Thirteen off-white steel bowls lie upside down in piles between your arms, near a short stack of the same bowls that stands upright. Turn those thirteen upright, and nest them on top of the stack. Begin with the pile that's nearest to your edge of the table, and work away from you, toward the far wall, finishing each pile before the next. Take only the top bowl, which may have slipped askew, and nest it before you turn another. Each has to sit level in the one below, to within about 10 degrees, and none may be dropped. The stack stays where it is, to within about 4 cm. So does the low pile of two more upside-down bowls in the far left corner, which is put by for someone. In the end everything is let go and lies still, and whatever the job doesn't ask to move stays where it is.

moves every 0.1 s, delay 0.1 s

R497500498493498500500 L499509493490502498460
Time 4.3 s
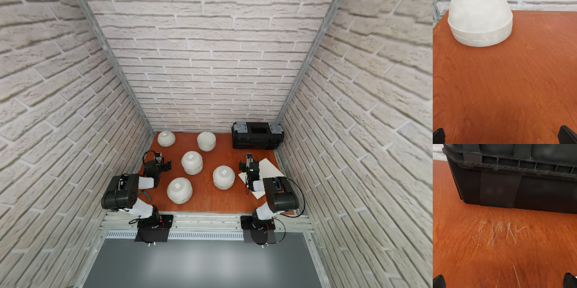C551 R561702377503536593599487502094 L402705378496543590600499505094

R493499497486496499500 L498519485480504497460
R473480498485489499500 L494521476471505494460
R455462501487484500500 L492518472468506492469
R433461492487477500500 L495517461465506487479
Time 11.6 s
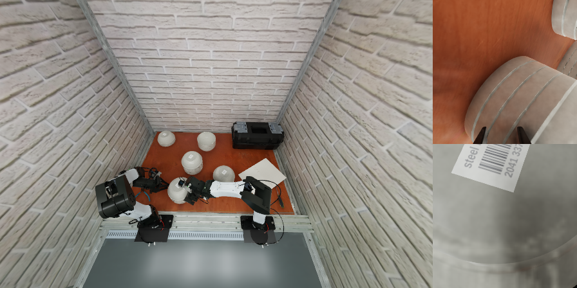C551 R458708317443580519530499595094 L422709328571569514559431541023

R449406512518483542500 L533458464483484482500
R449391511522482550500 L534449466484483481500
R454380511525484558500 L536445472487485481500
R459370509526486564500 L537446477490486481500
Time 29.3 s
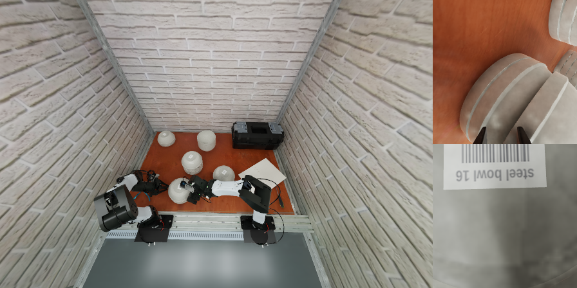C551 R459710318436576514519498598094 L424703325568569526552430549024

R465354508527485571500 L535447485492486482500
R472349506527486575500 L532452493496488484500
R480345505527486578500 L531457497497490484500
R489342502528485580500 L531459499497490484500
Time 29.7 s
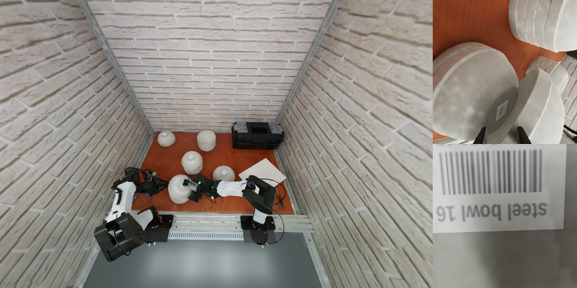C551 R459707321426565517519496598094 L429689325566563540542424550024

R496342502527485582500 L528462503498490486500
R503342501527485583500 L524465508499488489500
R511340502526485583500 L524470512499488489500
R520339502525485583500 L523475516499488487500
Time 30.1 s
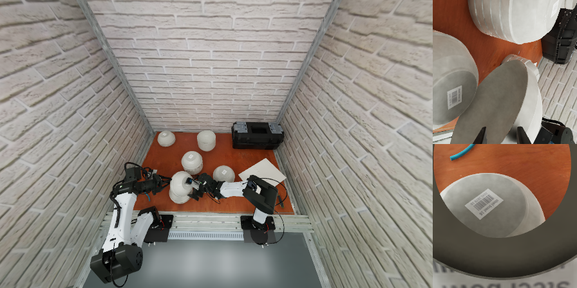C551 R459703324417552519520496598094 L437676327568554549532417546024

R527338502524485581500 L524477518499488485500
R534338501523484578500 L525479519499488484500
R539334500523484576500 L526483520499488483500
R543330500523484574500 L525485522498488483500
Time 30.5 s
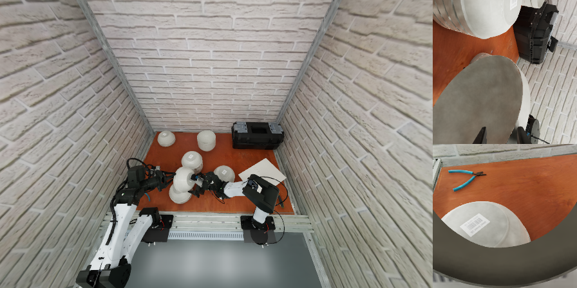C551 R460696328408533520521500598094 L446666331572540557518410541024

R546322500524483572500 L525494526496486483500
R550313499525483571500 L524502529492485484500
R552316499524483566500 L523510530491483485500
R554319499523483562500 L523516530489482485500
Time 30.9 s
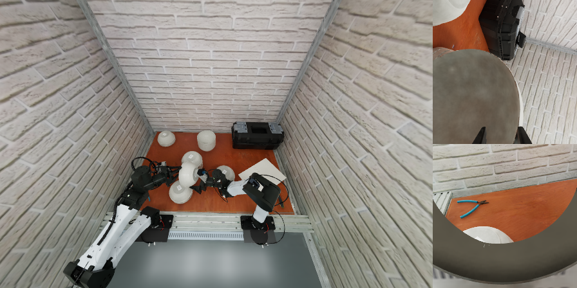C551 R464686332403515517519508598094 L456655337575520564498405532025

R555323498523484557500 L523525526487483487500
R555327497524485553500 L524533522485485490500
R551335495527489549500 L524550514481490497500
R544347495529494544500 L527567505477497505500
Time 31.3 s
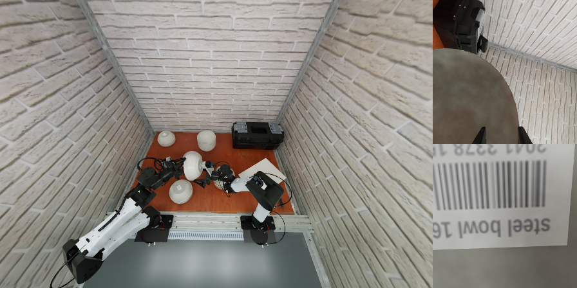C551 R472671336400496508507520598094 L463642344566496575471407521025

R531364490531498539500 L523580498474503511500
R524374488532501536500 L519588495472506515500
R521378488534503535500 L517591493472507517500
R521381489535505534500 L518593491471509519500
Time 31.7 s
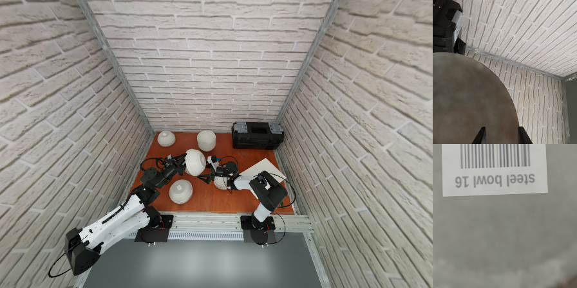C551 R474667336400491504502526596094 L464639346562489578463409517025

R520383489536505533500 L519594491471509519500
R520384489536505533500 L519595491471510520500
R520384489536505533500 L519595491471510520500
R520384489536506533500 L519595490471510520500
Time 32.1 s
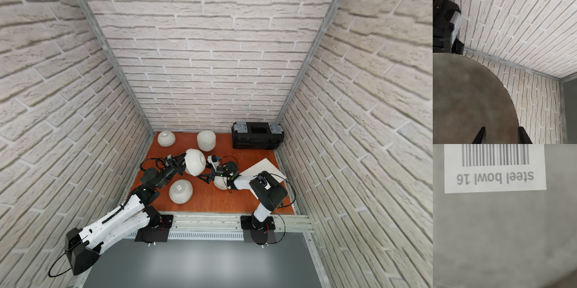C551 R474666336401491504501527596094 L464639346562489578462409517025

R520384489536506533500 L518592491471510520475
R521384490536506533500 L517590492470511520475
R521384490537506534500 L519594491469512521490
R520386490536507533500 L520597491468512521495
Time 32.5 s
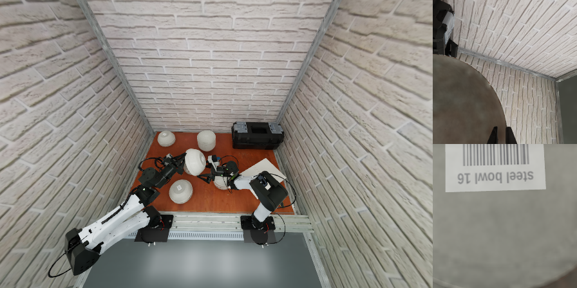C551 R474665336401490503501527596094 L463635346560485579460410514006

R518406491532505528500 L515567496478508515495
R517430492526504521500 L511541501487505508495
R517458494519503515500 L505515499497503504495
R517482494513502509500 L500485497507501500495
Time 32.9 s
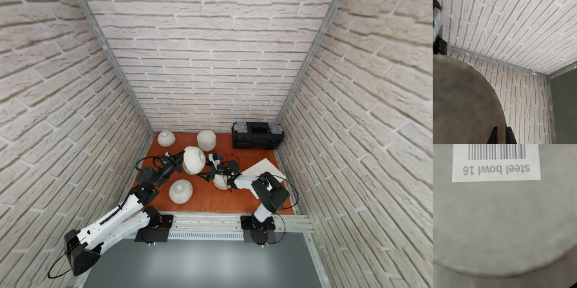C551 R475659337401485504501523597094 L462630346559479578456411510006

R537487508513515508500 L509484505513505514495
R556493521512528506500 L519484514518509528495
R572506541509549501500 L527492529522512542496
R572525554503562496500 L529489535528513546496
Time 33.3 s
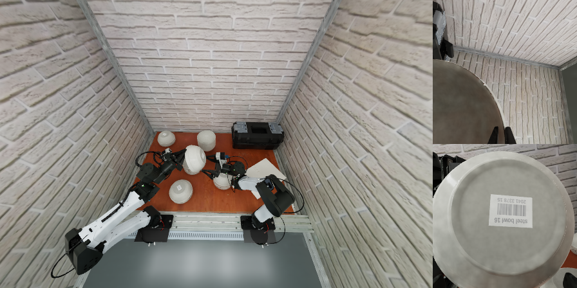C551 R490649344408472526524508597094 L466634352568493573481402508005

R564554552495563487500 L526482536533515545496
R561574550488562480500 L524477535537516544496
R548579536485548478500 L522482538538516545496
R536574523485533479500 L520492542537515546496
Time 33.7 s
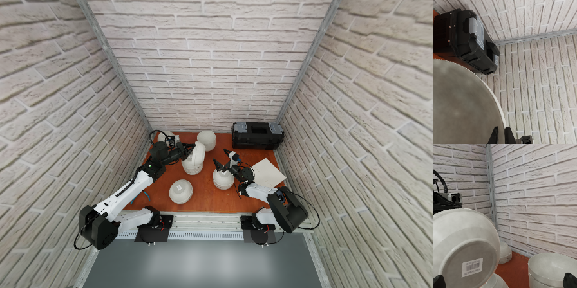C551 R508653358438473573576504565094 L475638366578516560529405489005

R521564511486518483500 L517501544536515547496
R511556503487509487500 L514506547535515547496
R503551498488502489500 L510511548534515547496
R499548495489499490500 L506515550533516548496
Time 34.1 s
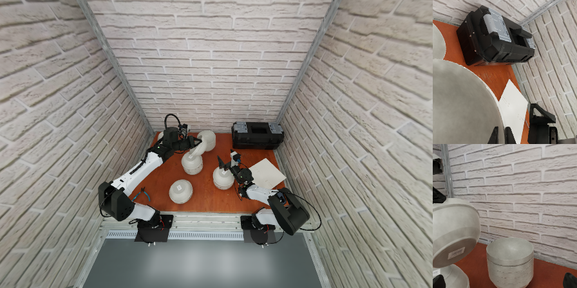C551 R514657363451478585586501550094 L481646379576541551563432461005

R497548493489497490500 L503521550531516548496
R496548493488497491500 L500526551529517548496
R496542493490496492500 L500527550525516543496
R496528495493497495500 L502525548523516539496
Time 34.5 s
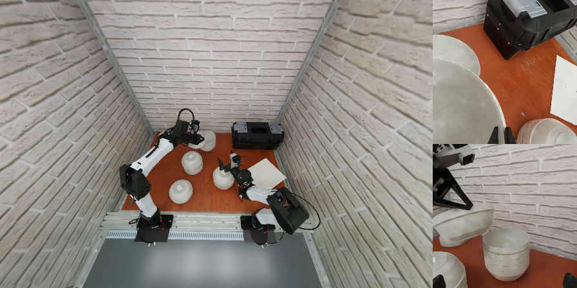C551 R514665362450487586587500550094 L482659393561563547575473439005

R498513497497498497500 L508515543519512527496
R498503498 L512505538516508517496
R498499498 L510492528514504508496
R499499498 L507485521512501503496
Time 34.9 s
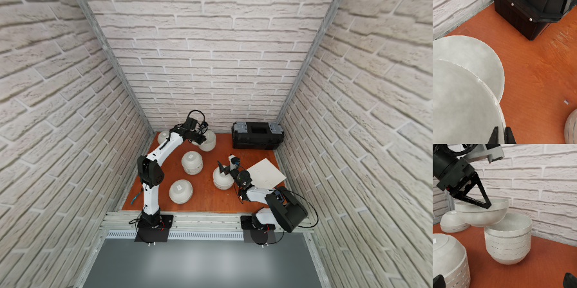C551 R514669361449491586586499551094 L484669401552573544570494429005

L504483516511500501496
L505482516511499500496
R500498500 L505482517511499499496
R500497500 L505481518511498499496
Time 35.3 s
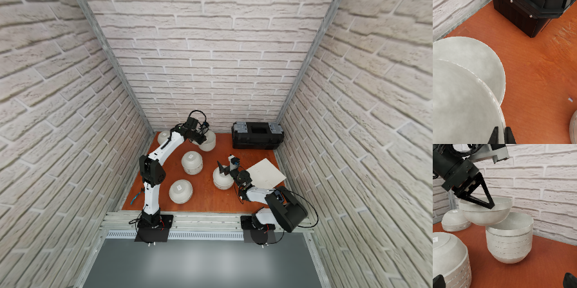C551 R513669361448492585586499552094 L484669401551574544569496428005

R501497500 L505482517510498498496
R501497500 L505484514509499498496
R501497500 L505488510507500498496
R500498500 L503493507505500498496
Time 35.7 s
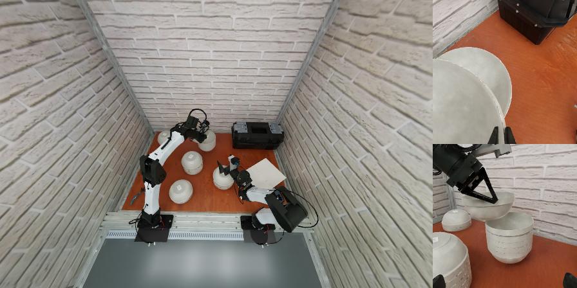C551 R513669361448492585586499552094 L485666404550571549570500428005

R501497500 L502495505503500499496
R501498500 L501498502
R500498500
hold
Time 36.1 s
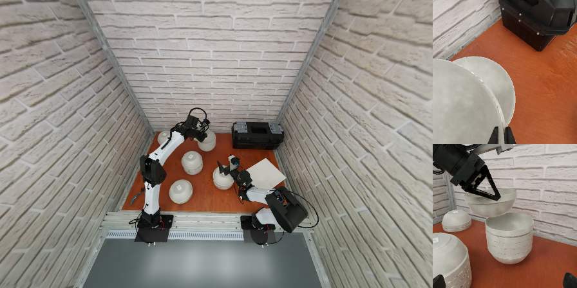C551 R513669361448491585586499552094 L485664405551569552570502428005

hold
R484514499491497493500 L509508504498499500496
R468529498482494486500 L518516508497498501496
R446538487475487478500 L527523513497498501496
R436543479471483472500 L531529513496499501496
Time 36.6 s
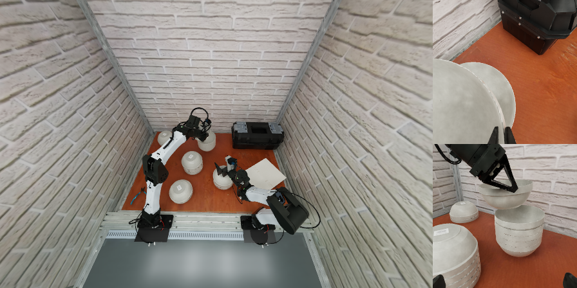C551 R504673359441504580580498559094 L491667409551569552569503428005

R436550462470479467500 L521533509496499501496
R443554450469477464500 L510533506497499501496
R454559438470476461500 L499531502497498501496
R463560430471475459500 L496530501497498501496
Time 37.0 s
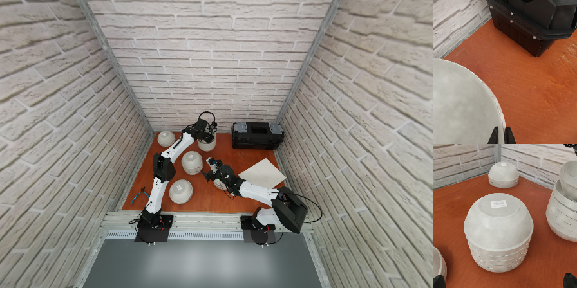C551 R481680345428538558561495579094 L498677411551570549568502427005

R472554424474475460500 L494533497494498502496
R478547424477475463500 L493533494492498502496
R482539438483480470500 L492538487488499503496
R484534453487484477500 L490546482485499505496
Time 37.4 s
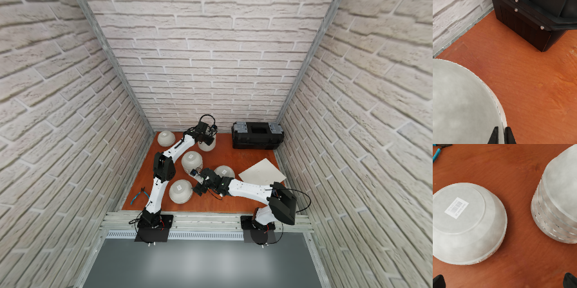C551 R468690322434570528536497593094 L497682412550571550569503428005

R488530473492490484500 L489546480484499506496
R489525488495494490500 L489545480483499506496
R493515496497497494500 L489545479483499506496
R495507499498499497500 L489544479483499506496
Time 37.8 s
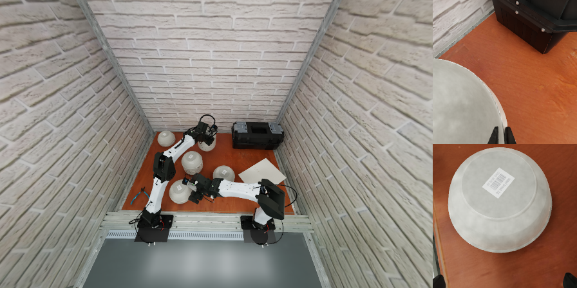C551 R464699316441579518528499596094 L497682412550570551569503428005

R496501499 L489545479483499506496
R497500499 L489545479483499506496
R497500498 L489544479483499506496
R497500499 L489544479483499506496
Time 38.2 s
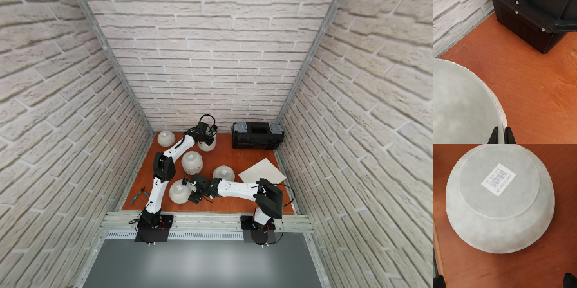C551 R464699316441579518528499596094 L497682412550570551569503428005

R497501498 L489544479483499506496
R499503498 L489544479483499506496
R501504498 L489544479483499506496
R501502499 L489544480483499506496
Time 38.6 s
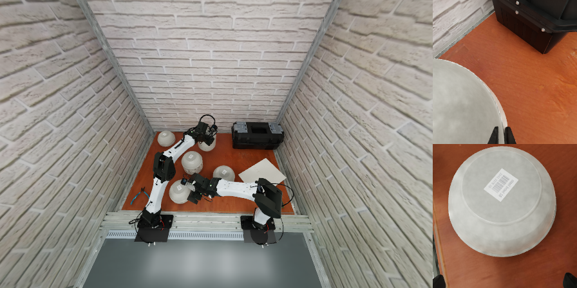C551 R463699316442580517527499596094 L497682412550570551569503428005

L489544479483499506496
L489544479483499506496
L489544479483499506496
L489543476482499506496
L488542473481498506496
L488541469480498506496
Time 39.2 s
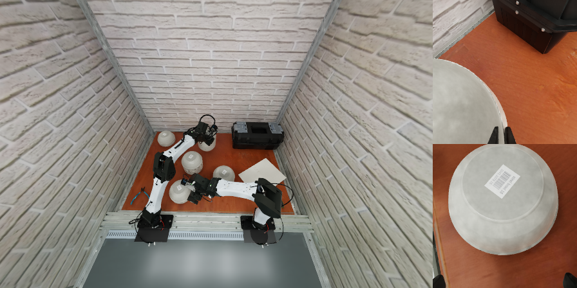C551 R463699316442580517527499596094 L497682412550570551569503428005

L488540465479498506496
L487539463478498506496
L487538460478498506496
L487538458477498506496
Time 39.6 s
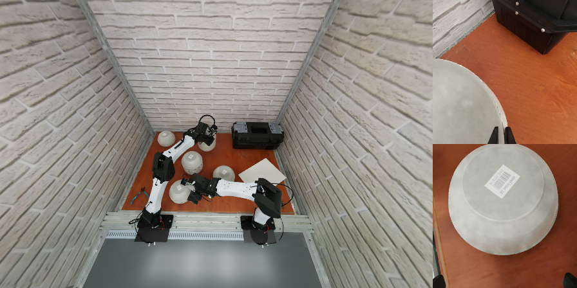C551 R463699316442580517527499596094 L497682412550569552569504428005

L486538458477498506496
L486539458477498506496
L486539457477498507496
L486539458476498507496
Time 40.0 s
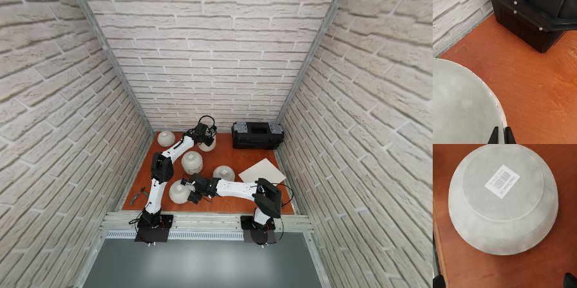C551 R463699316442580517527499596094 L497682410551569552569504428005

L487539460476497507496
L487539461476497507496
L487539461476497507496
L487539461476498507496
L487539461476498507496
L487539461476498507496
L487539461476498507496
L487539461476498507496
L487539461476498507496
L482545457473497509496
L478550453469496512496
L474554450467495514496
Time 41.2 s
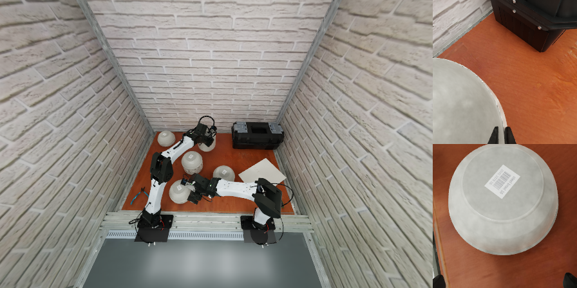C551 R463699316442580517527499596094 L497682410551569552569503428005

L471557447465495516496
L469560447464494516496
L467562447464494517496
L467563448464494517496
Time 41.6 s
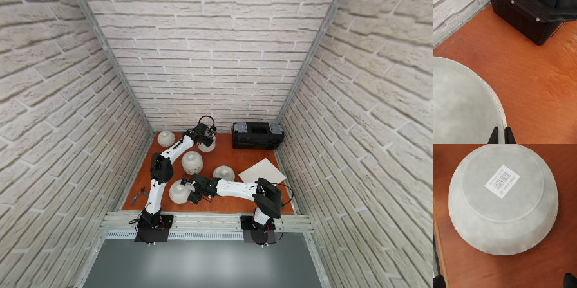C551 R463699316442580517527499596094 L495682407549573548569501428005

L466564449465494517496
L468564451466494516496
L469564452468494515496
L469563452468494515496
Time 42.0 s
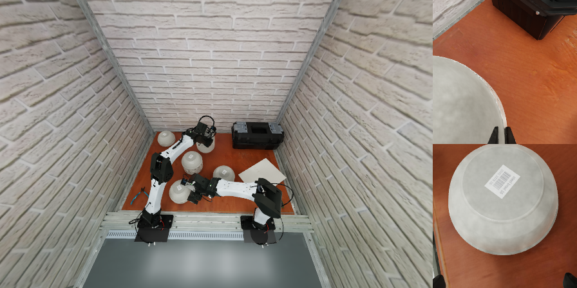C551 R463699316442580517527499596094 L495682406547575547570500428005

L469564452468494515496
L469563452468494515496
L469563452468494515496
L469563452468494515496
L469563452468494515496
L469563452468494515496
L469563452468494515496
L469563452468494515496
L469563452468494515496
L469563452468494515496
L468563451468495515496
L467562449468495515496
L466562447468495515496
L465562445468495515496
L465562444468495515496
L467559448470495514496
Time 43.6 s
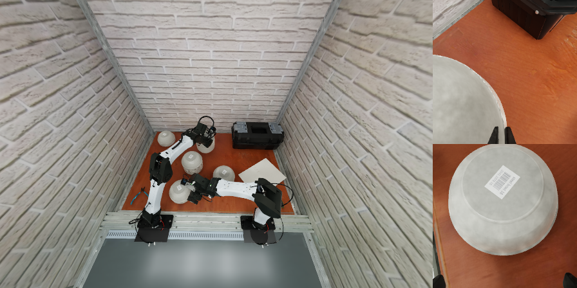C551 R463699316442580517527499596094 L494682405548574547570500428005

L471556453471495513496
L476548462476496511496
L481541470480497509496
L484535475483497507496
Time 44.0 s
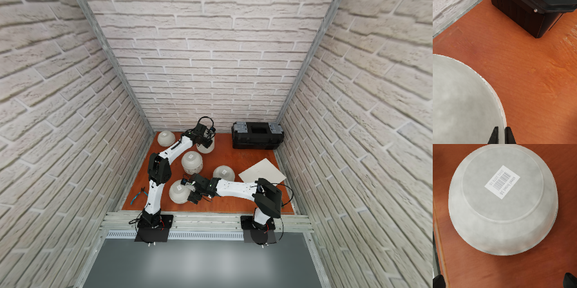C551 R463699316442580517527499596094 L494682405548574547570501428005

L487529479485497505496
L487529479485497506496
L486529479485497506496
L486530478485497506496
L486530478484498506496
L486530478484497506496
L486530478484497506496
L487529479485498506496
L487528479485498506496
L482536473481497508496
L478543467476497511496
L475548462473496513496
L472552457470496515496
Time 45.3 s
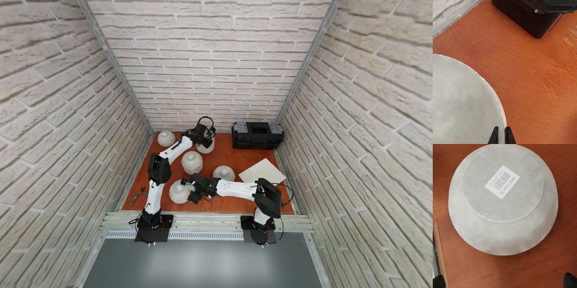C551 R463699316442580517527499596094 L494682404548574547570500429005

L471555457470496516496
L470557456470497516496
L471556458471497516496
L472555458472497515496
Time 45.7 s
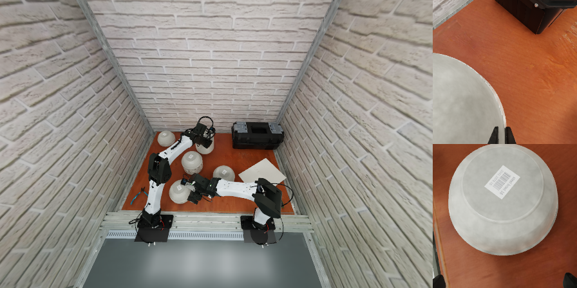C551 R463699316442580517527499596094 L493682403546576545571498430005

L474553461474498514496
L476551465477498513496
L482542475482499510496
L488534484487499508496
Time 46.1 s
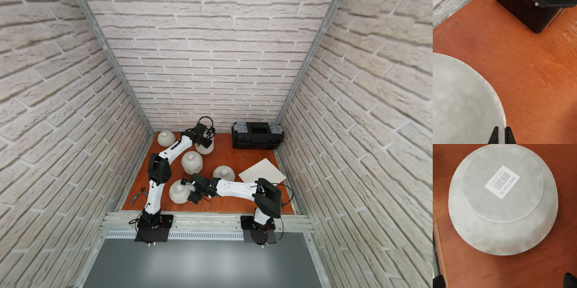C551 R463699316442580517527499596094 L493683403546576545571498430005

L493526491492500506496
L497518499496501504496
L497518498496501504496
L496519498495501504496
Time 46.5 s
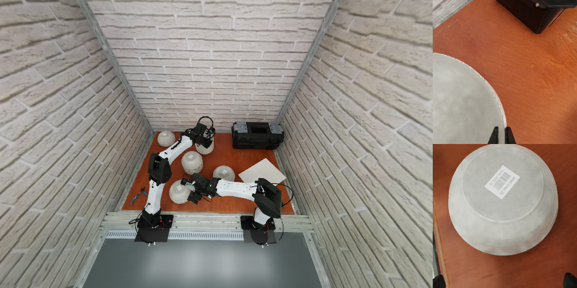C551 R463699316442580517527499596094 L493683403546576545571498430005

L496519496495501504496
L496519496495501504496
L496519496495501504496
L496519496495501504496
L496519496495501504496
L496519496495501504496
L494504493495501503520
L492489489496500502520
L484470481495501502515
L478443477498501499500
L455436477496498497500
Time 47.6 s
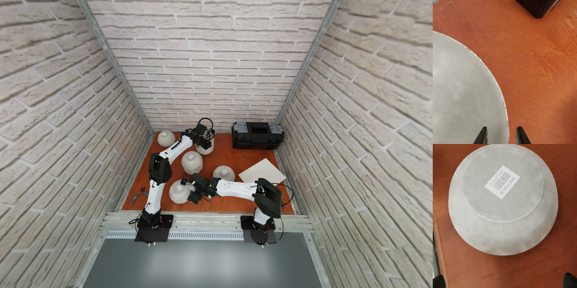C551 R463699316442580517527499596094 L489685399542583538572495431023

L437433477495495495500
L422447480493491493500
L418465483492489492500
L423489476489488492500
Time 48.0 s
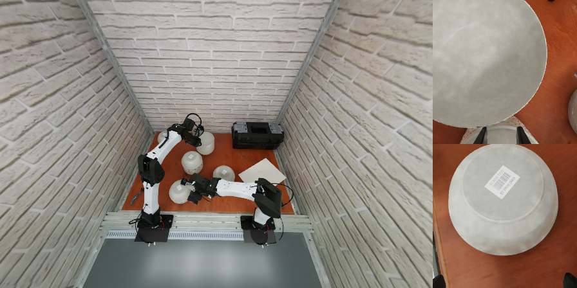C551 R463699316442580517527499596094 L465676395540586531580484443023

L430502471487489491500
L437507465487488489500
L440504463489486487500
L446504458491485485500
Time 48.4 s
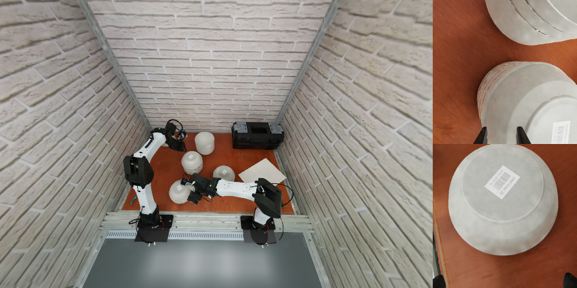C551 R463699316442580517527499596094 L439689383540590515588466467023

L451505455492483484500
L460508450493481483500
L465511449493480482500
R498498501501499501500 L475514447494478481500
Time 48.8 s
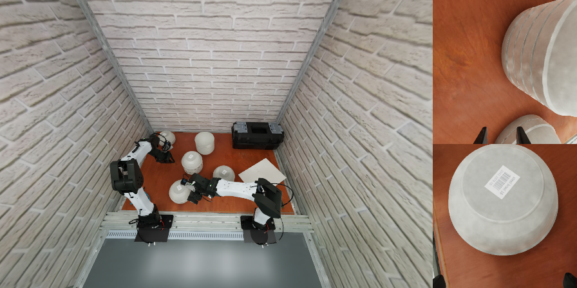C551 R463699316442580517527499596094 L421700362550586506586450499023

R496496501501499502500 L481516448496476481500
R494511503501498503500 L493519447497475481500
R494527504501497503500 L500520449498474482500
R493543505500497501500 L507517462501478485500
